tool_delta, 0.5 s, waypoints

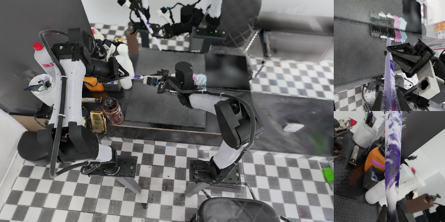R -80 619 515, -92 15 37, 17 -68 71, 9. L -153 543 465, 61 70 37, 78 -62 -11, 15. Camera 831, 2 87 49, 100 -2 0

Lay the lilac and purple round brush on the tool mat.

R498500501499499500491 L500499500500500500519
